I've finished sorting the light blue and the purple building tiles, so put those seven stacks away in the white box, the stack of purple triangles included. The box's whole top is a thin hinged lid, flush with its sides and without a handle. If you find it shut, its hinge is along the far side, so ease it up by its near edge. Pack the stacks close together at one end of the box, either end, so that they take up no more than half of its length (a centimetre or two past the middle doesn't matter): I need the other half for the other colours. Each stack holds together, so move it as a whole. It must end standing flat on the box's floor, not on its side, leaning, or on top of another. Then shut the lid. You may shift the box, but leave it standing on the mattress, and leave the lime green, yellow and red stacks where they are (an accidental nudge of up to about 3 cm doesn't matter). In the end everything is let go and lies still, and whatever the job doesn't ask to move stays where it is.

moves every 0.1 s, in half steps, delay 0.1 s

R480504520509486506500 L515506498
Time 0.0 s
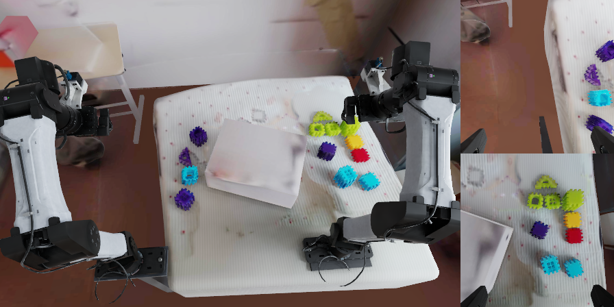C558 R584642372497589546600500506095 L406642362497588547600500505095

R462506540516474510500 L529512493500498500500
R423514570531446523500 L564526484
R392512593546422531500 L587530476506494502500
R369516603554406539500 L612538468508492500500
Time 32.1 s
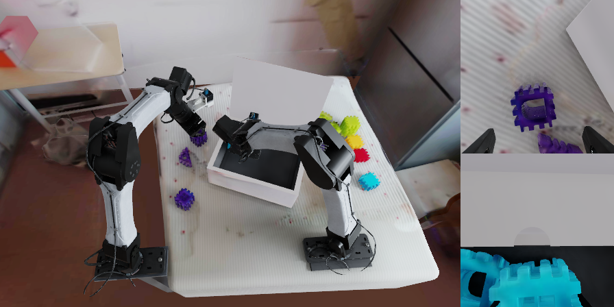C558 R513709391520584551595497468052 L466694401526594520563499423079

hold
hold
hold
hold
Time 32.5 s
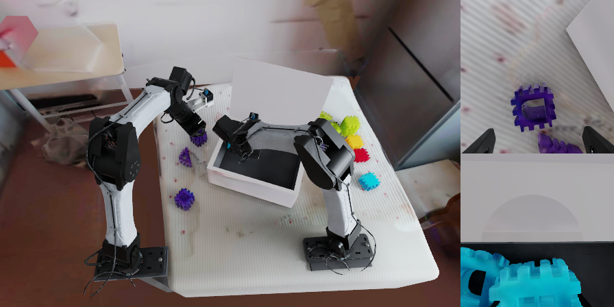C558 R513709390519584550595498468052 L466694401526594520563499423079

hold
hold
hold
hold
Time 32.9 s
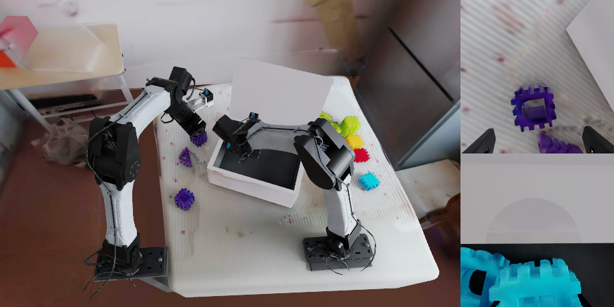C558 R513709391518584551595499468052 L466694401526594520563499423079

R502500499501500498514 L503514511502494501500
R502500499501500498510 L506528522504488499500
R502500499501500498507 L511552530504486499500
R504500499 L513568528505488497500
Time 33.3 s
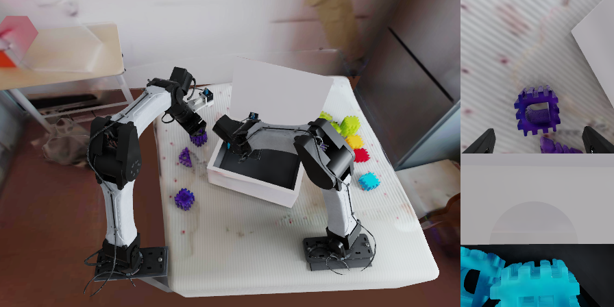C558 R513709391518584551595499468061 L466696404526594523566500425079

R508482494499500496500 L511580513502492499500
R511466489497500495500 L508580502500498500500
R512440485496500493500 L504564493498500499500
R510412486 L503550490498500501500
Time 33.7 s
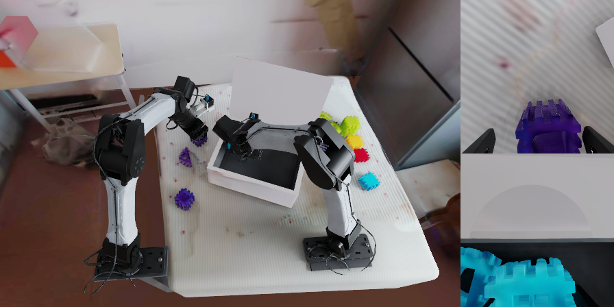C558 R514709389521585548595495468061 L466708406525594523568500427079

R508374477499502496500 L503532488498500499485
R514350464497502495500 L505520491498500499485
R522356458499506498500 L503514490498500499492
R533374455499508498500 L503512490
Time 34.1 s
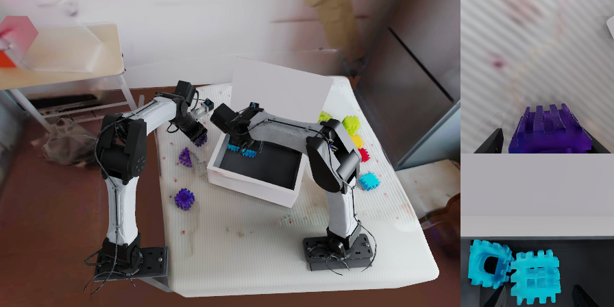C558 R512690388519585549595498468061 L466710406525594523568500427065

R569410452498518501515 L505514489498500501475
R591434454497526503515 L505514489498500501475
R630448448494534507508 L503512490498500501487
R658456445490542506500 L503510490498500501492
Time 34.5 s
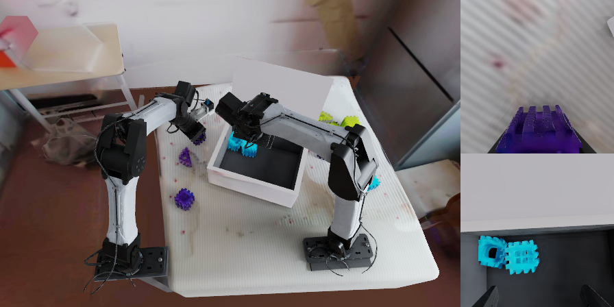C558 R522678382521585548591500459075 L466710406525594523568500427049

R674464439486544507500 L500490484494500500492
R671466436486542507500 L498472477491500502492
R663476432483538508500 L501426467486496505490
R659480433483536508500 L503380459484494504490
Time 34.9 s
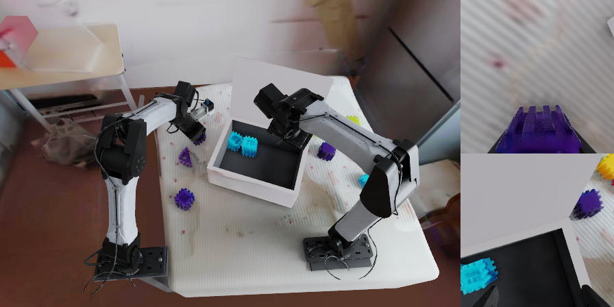C558 R551671376528588539578502438075 L465710404523595520569498427049

R646500442487532509500 L525338455491480504490
R638518450489526509500 L544312452499468502490
R632546457489522509500 L569320438506456502490
R629560467494520509500 L585336432510450501490
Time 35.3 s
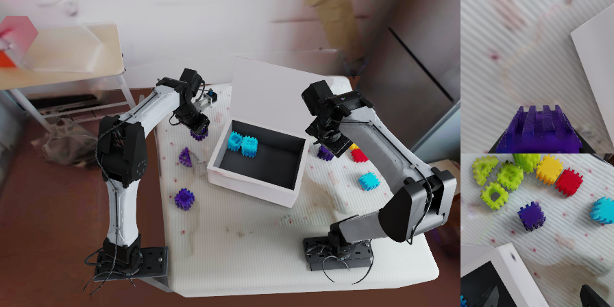C558 R577673368532591527561501421075 L473690399520596520575498434049

R628572472497520510500 L602382422511440499490
R628576479500518508500 L611418418511430497490
R623572483502518509500 L608446413511432497490
R616568486502516507500 L603458416512434495490
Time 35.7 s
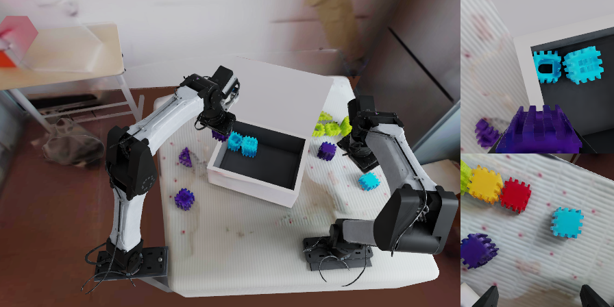C558 R601686360533593515543499410075 L495680384513596526588501453049

R587554486500514506500 L583464439509456496490
R561548481497514505500 L565476459507476498490
R527528491499506504500 L529486485504488501490
R509514498 L498490499503490503490
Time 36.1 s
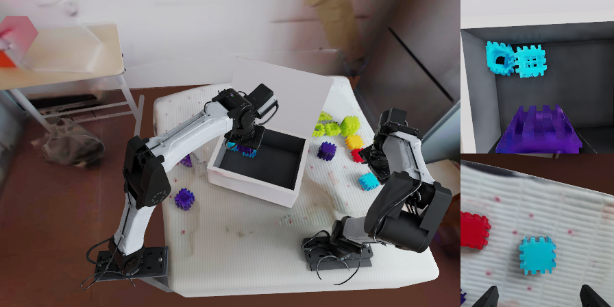C558 R613694356533594509532498405075 L511678373512595530593499463048

R499506504 L487482509505492503490
R497504503 L489478509506494502490
R496504501 L489478509506496502490
R496504499 L492478508506496500490
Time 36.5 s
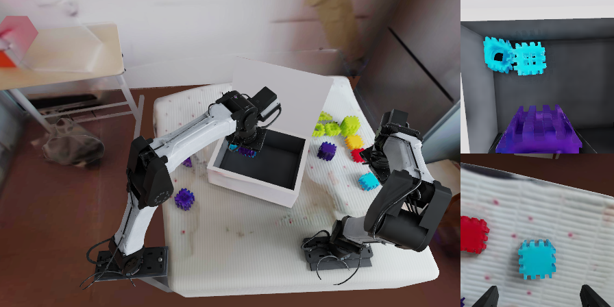C558 R614694357533594510533499406075 L510678373510595530594501466048

R496504499 L494480509
R498504499 L495484505
L495486503
L497490503
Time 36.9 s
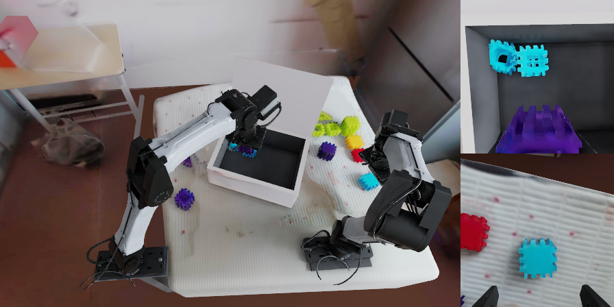C558 R613695356532594510534499406075 L510677374510594532594502467048

L498492501
L498494501
L498492501
L498494501
L500494500
L501494498
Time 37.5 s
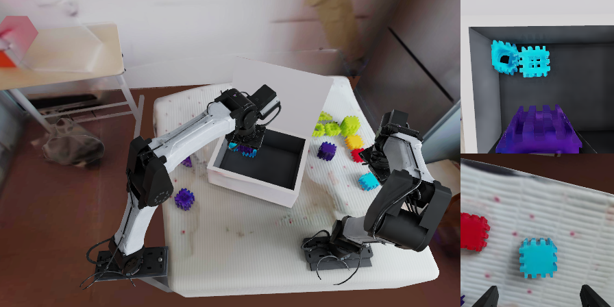C558 R613695357531594510534499406075 L509677375509594532594502467048

L501494498
L501494498
L501494498
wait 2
L502504501
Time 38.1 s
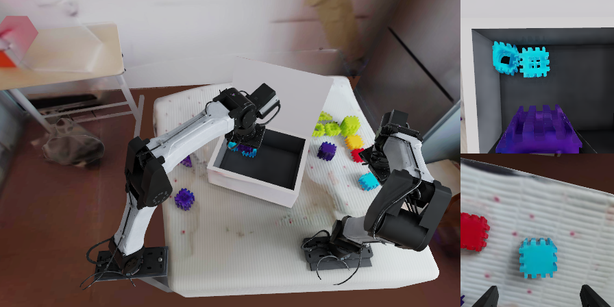C558 R613695357531594510534499406075 L509675375510594533594501467048

L502504501
L502504501
L502518507501502498490
L503532513503502495490
L494562521504502493490
L492578529506502491490
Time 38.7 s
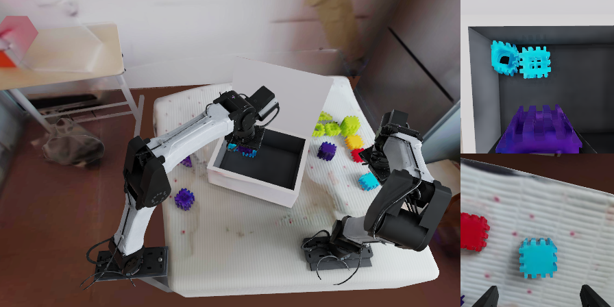C558 R613695357531594510534499406075 L508681375510594533595502468048

L493582525506502491490
L499578520506504493490
L507570514505504491490
L511564511505504491490
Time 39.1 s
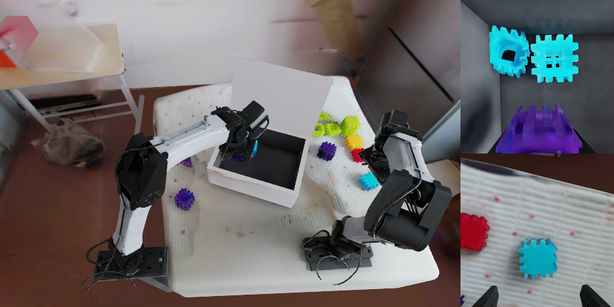C558 R613695357531594510534499406075 L503696376508594532595503469048

L513558512504504493490
L512556509502504494490
L510550509
L505554505498504501490
